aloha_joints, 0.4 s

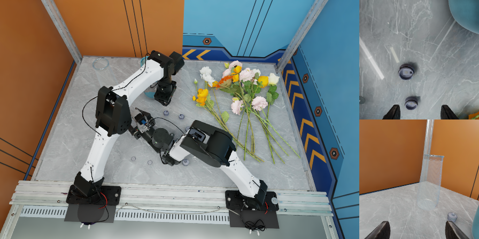R joints 64 134 62 81 17 -9, 295 183 127, 68 72 16, 71 -70 11, 59. L joints -33 137 132 -81 -1 -106, 403 47 89, 7 -3 -100, 95 -30 7, 43. Camera -139 -12 837, 51 0 -86, 3 -100 2
[-0.576, 2.384, 2.296, -1.411, -0.013, -1.843, 0.46, 1.111, 2.333, 1.083, 1.418, 0.302, -0.156, 0.63]

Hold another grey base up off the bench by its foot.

[-0.581, 2.395, 2.222, -1.396, -0.007, -1.899, 0.46, 1.111, 2.333, 1.083, 1.418, 0.302, -0.156, 0.63]
